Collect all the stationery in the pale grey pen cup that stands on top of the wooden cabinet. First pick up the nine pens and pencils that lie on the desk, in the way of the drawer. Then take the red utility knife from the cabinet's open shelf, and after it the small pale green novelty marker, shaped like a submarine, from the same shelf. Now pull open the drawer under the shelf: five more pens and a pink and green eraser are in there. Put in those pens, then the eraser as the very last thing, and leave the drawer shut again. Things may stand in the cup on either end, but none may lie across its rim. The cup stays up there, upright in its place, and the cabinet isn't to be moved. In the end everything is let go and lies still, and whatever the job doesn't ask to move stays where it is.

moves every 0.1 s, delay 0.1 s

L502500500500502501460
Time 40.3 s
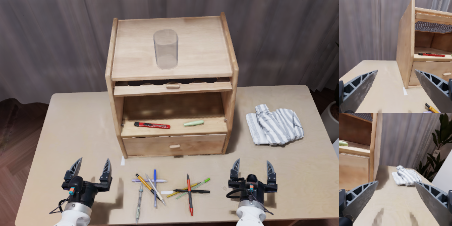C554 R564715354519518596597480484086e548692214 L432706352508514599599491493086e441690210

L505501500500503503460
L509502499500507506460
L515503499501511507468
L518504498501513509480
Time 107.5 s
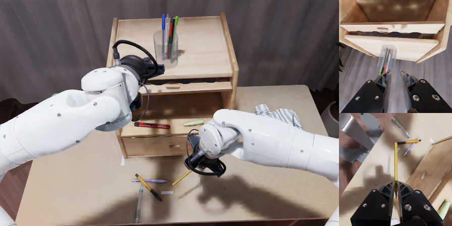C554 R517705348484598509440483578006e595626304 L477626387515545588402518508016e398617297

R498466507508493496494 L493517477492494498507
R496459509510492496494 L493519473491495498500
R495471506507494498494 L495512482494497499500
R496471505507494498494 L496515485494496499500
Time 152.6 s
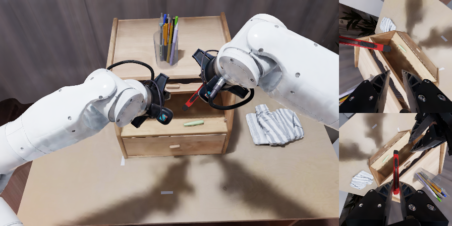C554 R520631371484586549422459548012e593594294 L491651368534578553448562441025e401620300

R481468514508491492490 L509522491491494491500
R481470512507492493490e477476499 L507521492491494493500
R481471512507492493490e476475496 L507520492491494492500
R482468515509492491490 L509522490491494491500
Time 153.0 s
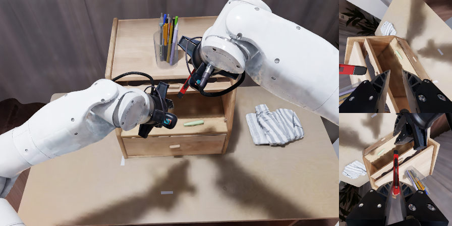C554 R513621377488583555413464535012e585588295 L495659364539579546461560430025e401625300

R483472512508493493490 L507521492492495493500
R481473512507492493490 L508520492491495493500
R480469515508491491490 L509522491490493491500
R481472512507492493490e476484496 L507521493492494492500
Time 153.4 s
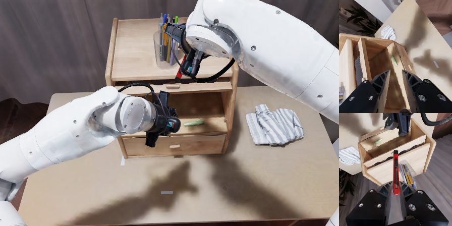C554 R507610384492577563406474520012e575582296 L499668361546580539477554419025e400633300

R481475515507492494490e476486497 L506521496492495493500
R482475522509491491490 L507523499490493491500
R483481517507493493490 L506520500491494493500
R483485519506493493490 L505520504491495493500
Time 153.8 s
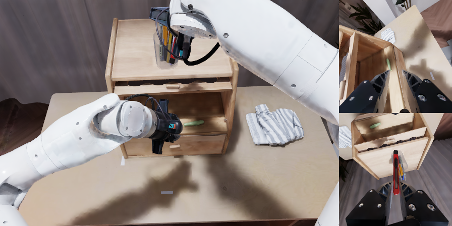C554 R501603391492572569402482509012e566578297 L501675360552578534487547412025e401639300

R482484526507491492490 L507521509491494491500
R484487522506492493490 L505521508492494492500
R484488521506493494490 L506522510490493491500
R483486524507492493490 L508526514488492489500
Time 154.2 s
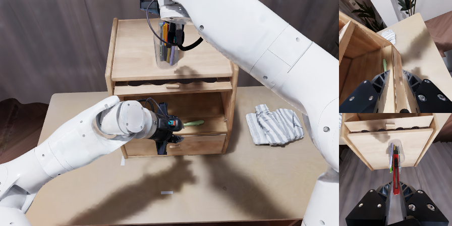C554 R496598402492566575400493495012e557579300 L505683363560575529502535406025e403647300

R486489518505494494490 L506529519488492490500
R490493510503497497490 L504525521490493492500
R492494504502498499490 L502516517494495495500
R494496500 L501512515497497498500
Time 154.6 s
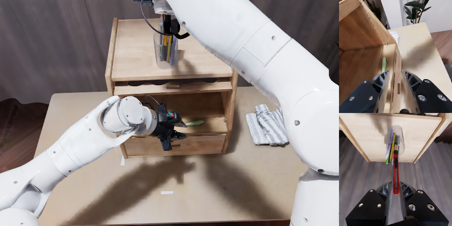C554 R492596408492562578400500490012e551580302 L507693370566571525514521403025e407654301

R496496498 L501509515498498498500
R496496498 L500509513498499499500
R496496498 L499508510498499499500
R497497498 L500507508
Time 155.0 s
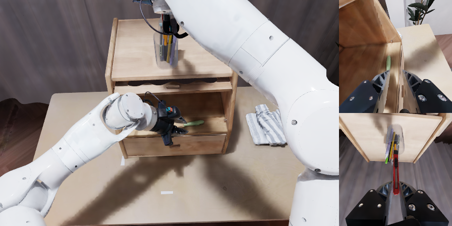C554 R492595408492562578401500490012e551581302 L507695375567570525516519403025e410655302

R498497498 L499505504
R498498499 L500504503
L500503505
L499503507
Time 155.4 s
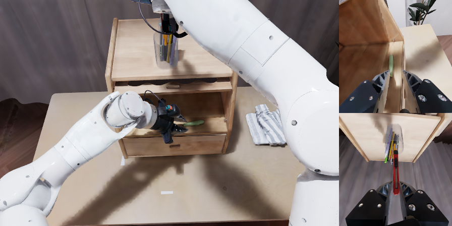C554 R491595407492562578401500489012e551580302 L507696378568569524516518403025e412655303

L499504507
L499504505
L500503501
hold
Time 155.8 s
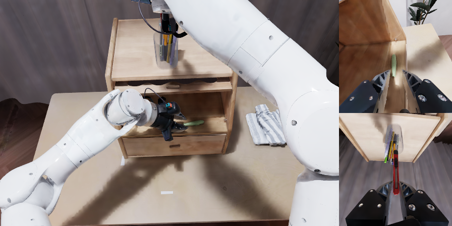C554 R491595407492562578401500489012e551580302 L507697380568569525516518403025e413655304

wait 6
R500509500 L501502502502499500500
R501518500 L503503504505499501500
R502530500 L505506506505499501500
R503537501 L508507507504499500500
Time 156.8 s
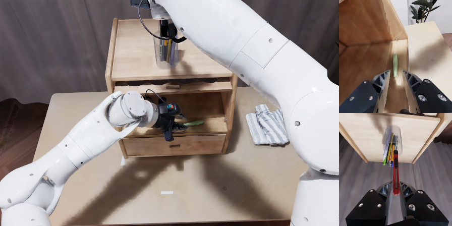C554 R491600407491561579401499489012e553581302 L508698382566569529517524404025e413656304

R503531500 L505507505
R503530500 L504507503
R502531501 L503507504
R502531500 L503507503
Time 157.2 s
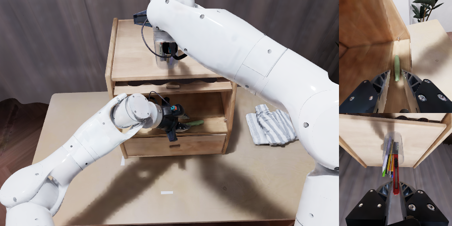C554 R491610407491561579401499489012e557583304 L510700383566568530518525405025e415657304

R503525501498499500490e509511507 L502506502
R504520503497499501490e507511507 L502505501
R503519503497500501490 L501504501
R502513502 L500503502
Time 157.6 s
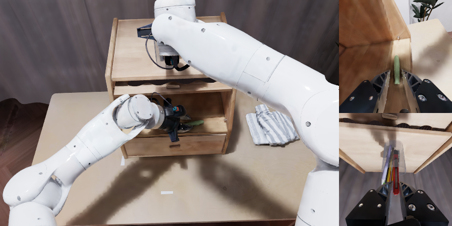C554 R491620408490564577401498488012e559587306 L511702384566568530518525405025e416658305

R503508504496500502490 L500502501500500500494
R505505506494500503490 L500502500500500500494
R505502509494501503490 L499502500500500501495
R502503507495500502490 L499502501
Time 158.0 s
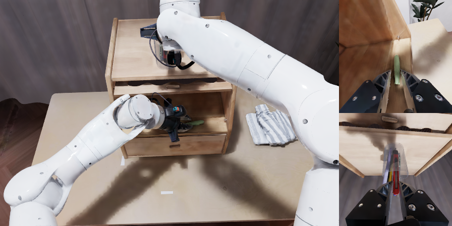C554 R493623410488569572401495488012e559589308 L512702384566568530517525405019e417658305

R502503507495500502490 L499502500500500500487
R503503507494500502490 L499502500500500500487
R502502505497500502490 L499501500500500500494
R501501502499501501514
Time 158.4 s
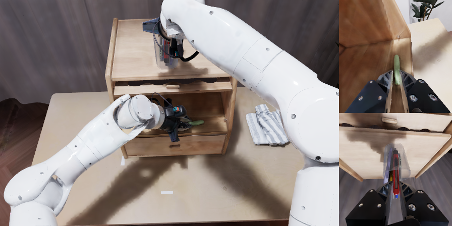C554 R493623412486573567401492488012e556590309 L512702384566568530517526405011e417658305

R501501500500501500509
R501501500500500500506
hold
hold
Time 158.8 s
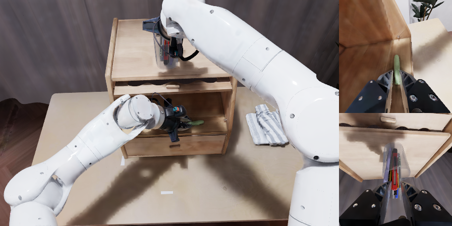C554 R493623412485573567401491488022e556591309 L511702384566568530517526405011e417658305

hold
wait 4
R500497499 L500498498
R501494498 L500496496
R503488491 L501491487
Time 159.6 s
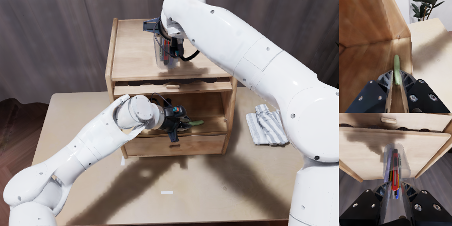C554 R493623412486573567401491488022e556590309 L511702384566569530517526405011e416658305

R505484485500501499500 L502486478
R506488477 L499480472502502501490
R507494471500500499500 L495477470504504503490
R508498474499500498500 L495479476504504503490
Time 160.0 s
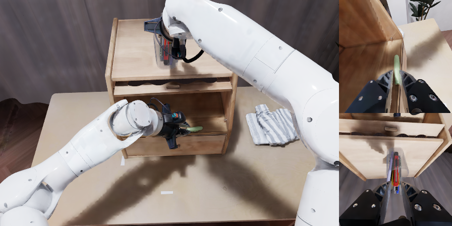C554 R496620405487573567401492489022e561587306 L509699375564570530516526405011e410657301

R508503473 L492477480505505505490
R508510469500500498500 L486475480506507507490
R510513467499500497500 L484473480506508507490
R509517469 L483473483506508507490
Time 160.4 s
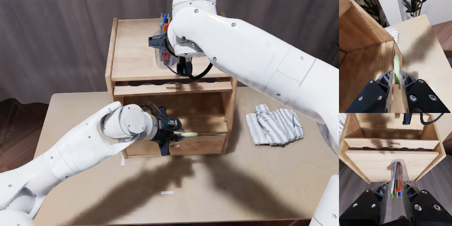C554 R499622393489574566401495490022e570585301 L504691366560574530506533406011e403651298

R510519471499501498500e522506494 L481472486507507508490
R510522471499501497500e520507495 L480472488507507509490
R504513482 L489481492504505505490
R503516485499500499532 L487480495505505505490
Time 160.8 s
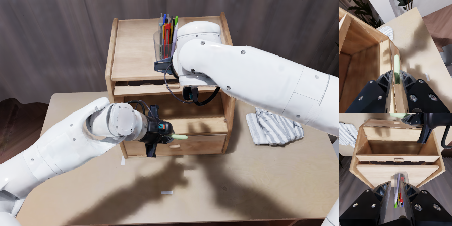C554 R503630382492575565400498491022e578586299 L496682360554579530493539408011e397643295

R505522482500501499532 L480477494506507507490
R506529478499500497518 L477470495507508508490
R506532480498500497500 L477471495506508508490
R505534484499501498500 L477471495507508508490
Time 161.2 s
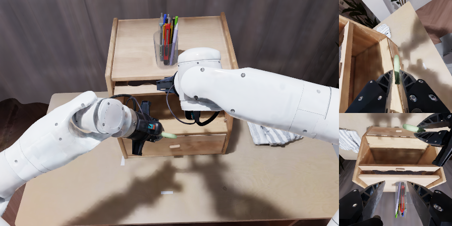C554 R504639374494576565400499491052e581587298 L487674357548582530480544412011e393636292

R504536485499501498500 L477472496507507509490
R502523490 L487481497505505505490
R502522490499500498500 L487481497505505505490
R503528488499501498500 L481476495505507507490
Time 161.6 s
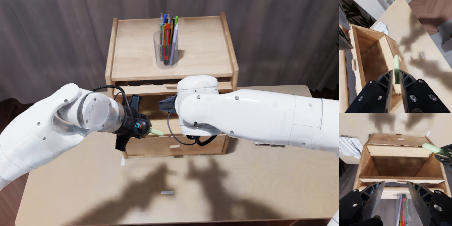C554 R505650369496576564400502492052e582590299 L478666356542585532468547418011e390630289

R503537484498501497500 L477470496507507508490
R502524491 L486479498505504505490
R501524491 L486480497505505505490
R501529490499500498500 L480476495506507508490
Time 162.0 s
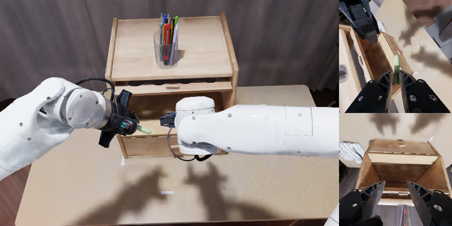C554 R507660365499577564400504494052e582592301 L470658354536587534457548423011e388626285

R501538485498500497500 L476470496507507508490
R500523491 L488480498505505505490e496485490
R498524494498500498500 L489481500505505505490e497484492
R495530497499501498500 L484477499506507508490
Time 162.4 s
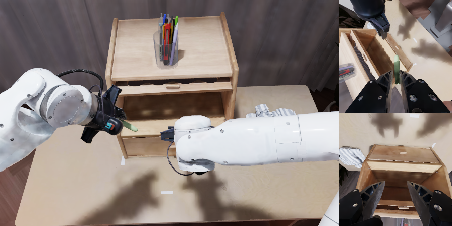C554 R507671361501578563400506494052e580595304 L462650352530588537446548431011e386622282

R495538495498501497500 L481472499507507508490
R493537499498500497500 L490474505507507508490
R490536502 L498475511507507509490
R489537503499501498500 L503476512506508509490e510477508
